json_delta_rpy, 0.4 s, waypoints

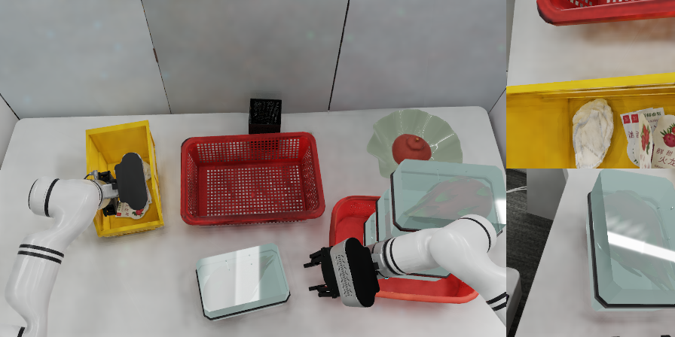R 265 -107 98, 11 53 -84, 95 18 24, 35. L 457 303 72, 48 5 -88, -86 -15 -48, 4. Camera -3 3 967, 50 0 -87, 0 -100 -1

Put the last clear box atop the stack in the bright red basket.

{"right": {"position": {"x": -1.7, "y": -0.4, "z": -4.0}, "rotation": {"roll": 0.0, "pitch": 0.2, "yaw": 0.0}, "grip": 0.57}, "left": {"position": {"x": 9.3, "y": -3.7, "z": -7.3}, "rotation": {"roll": 0.0, "pitch": 0.5, "yaw": 1.1}, "grip": 0.32}}
